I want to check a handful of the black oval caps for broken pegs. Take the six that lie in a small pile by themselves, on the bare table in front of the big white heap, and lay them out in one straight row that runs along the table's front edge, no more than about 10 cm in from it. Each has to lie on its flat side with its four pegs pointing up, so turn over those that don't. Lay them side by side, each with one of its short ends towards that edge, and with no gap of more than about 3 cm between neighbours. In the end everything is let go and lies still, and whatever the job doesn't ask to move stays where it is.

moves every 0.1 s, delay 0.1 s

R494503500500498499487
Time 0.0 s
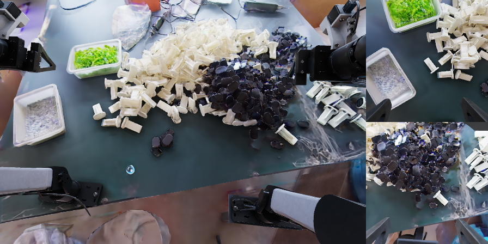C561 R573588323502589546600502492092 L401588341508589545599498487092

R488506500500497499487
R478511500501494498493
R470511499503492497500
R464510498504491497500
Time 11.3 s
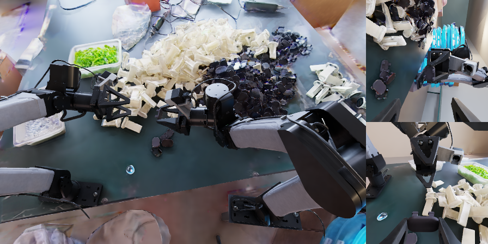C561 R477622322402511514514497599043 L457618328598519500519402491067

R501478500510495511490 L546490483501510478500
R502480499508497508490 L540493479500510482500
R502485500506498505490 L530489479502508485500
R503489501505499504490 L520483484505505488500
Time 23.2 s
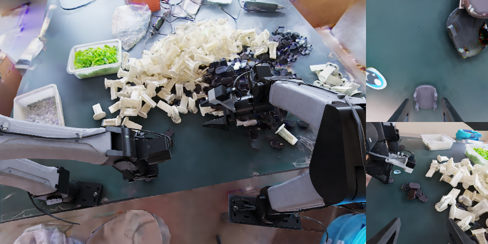C561 R509627322409541501497490599066 L465658284503600499599497516041

R471514500498503475500 L494457503505505487500
R474513504499504475500 L482456502507508491500
R481509510500505479500 L473464501506509496500
R481504513502505480500 L466468502507511500500
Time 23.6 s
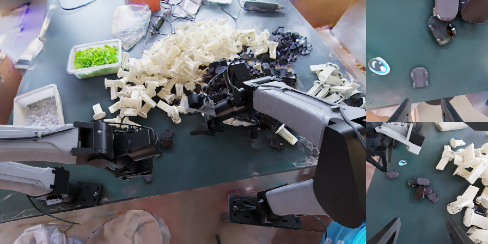C561 R500631317421561496491496600066 L465645284519598502598481511041

R480504511502505480500 L461469503508512502500
R479507508500504480500 L459469504509512502500
R479511505499504479500 L457467504510513502500
R481514505497504478500 L456467505510513502500
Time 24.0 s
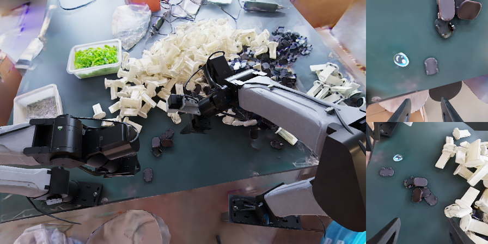C561 R492631318432573498490494599066 L455636283521598505598479499041

R481513503498504478500 L457468506510512502500
R480512503498504478500 L459465507511512501500
R480512502498504477500 L461461507511512500500
R482512502498503478500 L465461507511512499500
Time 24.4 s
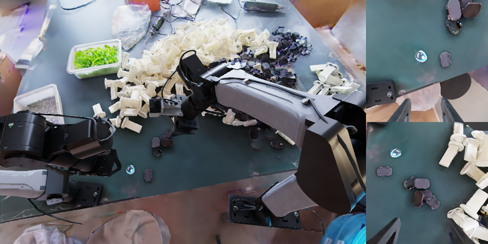C561 R484633316447585495488498599066 L444628284521597509597480486041

R480514501499503476500 L469463508510510498500
R478516498498503473500 L471466508510508497500
R476518498498502472500 L480474507508506498500
R479519497498502473500 L487482505507504498500
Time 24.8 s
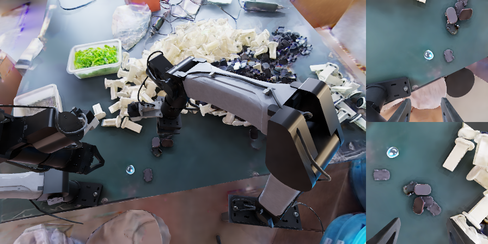C561 R474635316465594493486502599066 L437620285525596513595478478041

R488519498499503476500 L493488505505503499500
R497520499499503480500 L496489505505501499500
R501520500499503484500 L497489506505501498500
R502520501498502487500 L498489506505501497500
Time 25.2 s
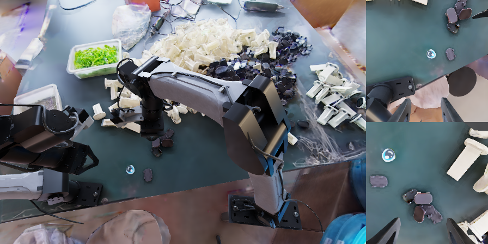C561 R469639315481598491487506599066 L435619285524596514595479476041

R499519501499501489500 L499490505504501497500
R497517501499501491500 L499493504503500498500
R498516500500501492500 L499496502
R499516501499501493500 L500498501
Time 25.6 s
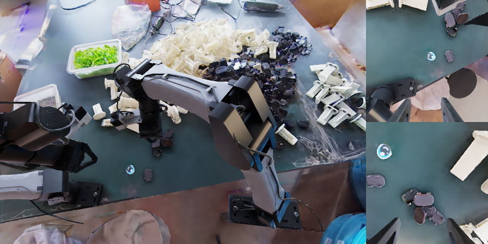C561 R469643314487599489488509599066 L435617286526595517594479475041

R500516502500500494500
R499515502500500494500
R499513502500500495500
R499511502500500495500
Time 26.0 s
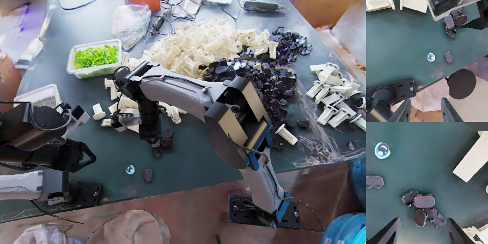C561 R469645314489599488488511599066 L435616286526595517594478475041

R499509502501500496500
R499508503501500496500
R499508502501500496500
R499508502501500496500
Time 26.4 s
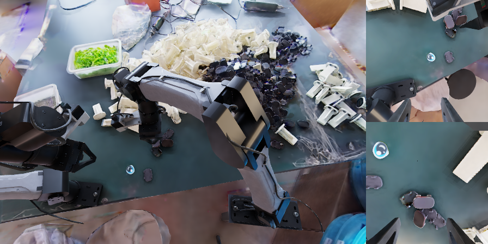C561 R469646315490599488488510599066 L435616286526595517594478475041

R501505500500500497500
R501502500
hold
hold
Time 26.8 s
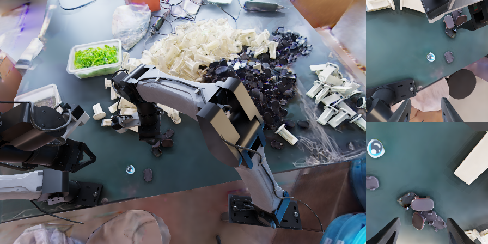C561 R469647315492599488488511599066 L435616286527595517594478475041

hold
hold
hold
R500506498499500499490
R500512497499500497490
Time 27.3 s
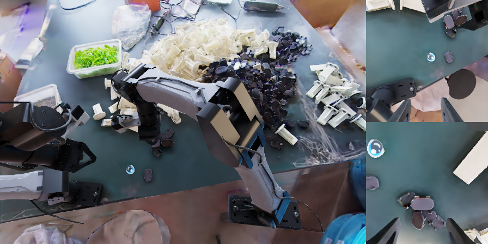C561 R469647315492599488488511599063 L435616286527595517594478475041

R501518496498501496495
R501520495497500495500
R500515496498500497500
R501513497498500497500
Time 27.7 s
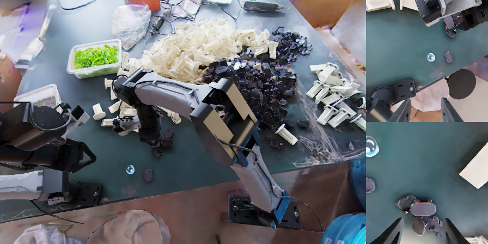C561 R469653314497599485489514598057 L435616286527595517594478475041

R501510498
R501510498499500498500
R500508498
R501509498499499498500
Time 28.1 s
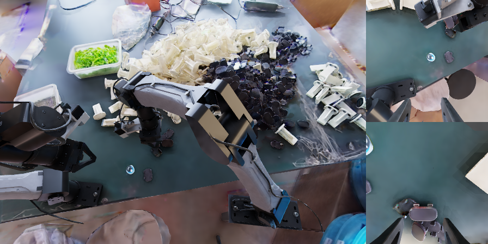C561 R470655313499599484490516598057 L435616286527595517594478475041

R501510498
R500508498499499499500
R500507498
R500507498499499499500
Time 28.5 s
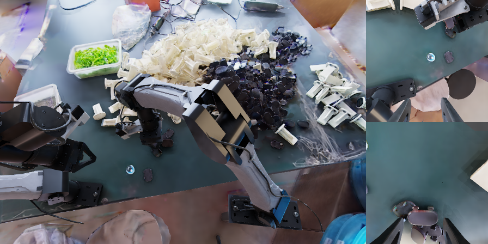C561 R470657313501599483490517598057 L435616286527595517594478475041

R500506498
R500505498
R500503499
R499502499
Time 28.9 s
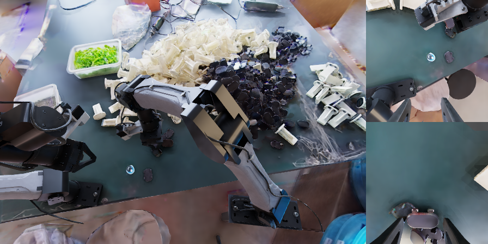C561 R470658313501598482490518598057 L435616286526595517594478475041

R499502499
R499502499
R499502499
R499502499
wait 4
R500501500500500500478
R500501500500500500478
R500501500500500500488
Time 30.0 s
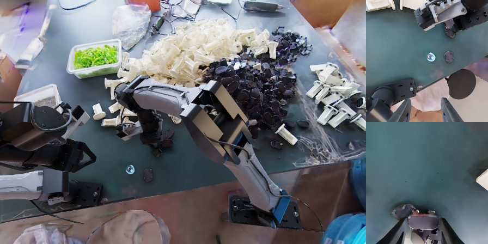C561 R470658313502598482490518598043 L435616286526595517594478475041

R500501500500500500493
R500501500500500500493
R500501500500500500493
R498494501501500502490 L506499503498503494526
R497487502502500504490 L513498506496505489526
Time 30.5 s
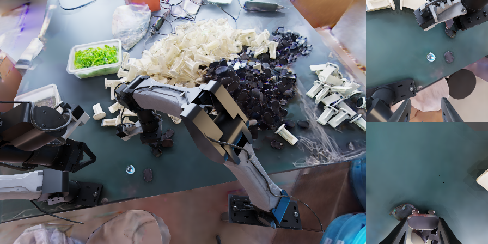C561 R470658313502598482490518598043 L435616286527595517594478475052

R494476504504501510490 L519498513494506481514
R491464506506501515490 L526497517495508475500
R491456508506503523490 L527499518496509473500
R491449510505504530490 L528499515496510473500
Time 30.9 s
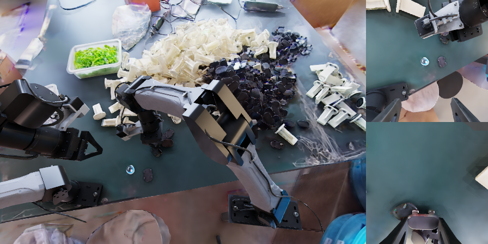C561 R470656312496599485489514598043 L437616292540591512591462484066

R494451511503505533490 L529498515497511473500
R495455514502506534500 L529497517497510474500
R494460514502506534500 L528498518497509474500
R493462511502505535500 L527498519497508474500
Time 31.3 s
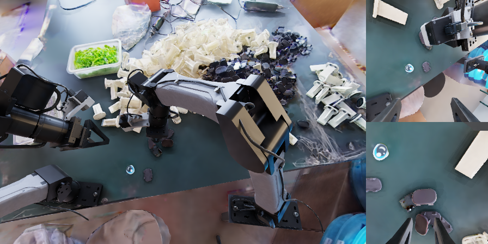C561 R472647314471595487494512599032 L442616298559581505581442486066

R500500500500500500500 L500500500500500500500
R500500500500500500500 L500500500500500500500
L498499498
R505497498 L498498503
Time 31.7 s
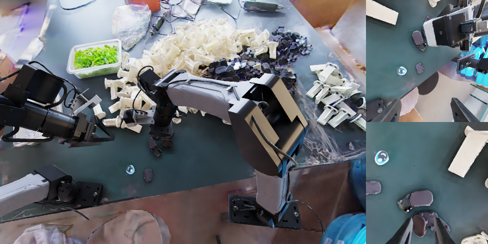C561 R472648314466593487495512599032 L444617299561579501579439488066

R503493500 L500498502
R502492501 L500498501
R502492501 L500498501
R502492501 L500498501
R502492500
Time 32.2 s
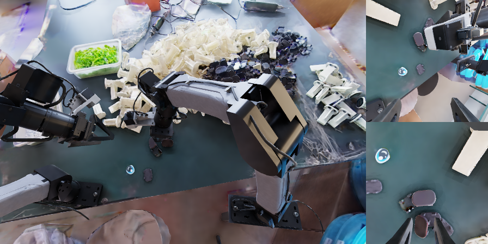C561 R472649314466593487495512599032 L443617300561579502579439489066

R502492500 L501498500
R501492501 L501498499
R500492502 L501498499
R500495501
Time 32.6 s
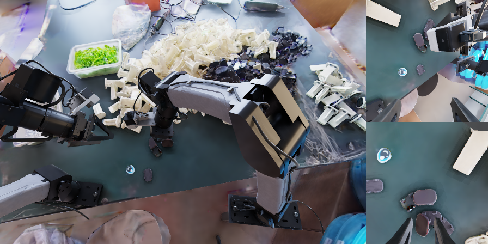C561 R473647313466593487495511599032 L443617300562579503578439489066

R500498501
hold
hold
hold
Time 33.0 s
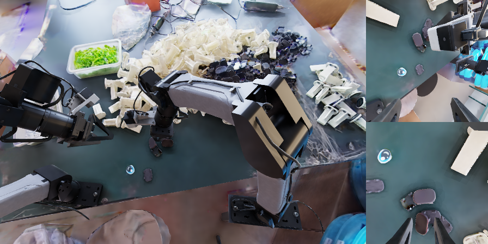C561 R473647314465593488495511599032 L443617300562578503578438489066

hold
hold
R500494500501500501519
R499489500502500502519
R499479503506501504511
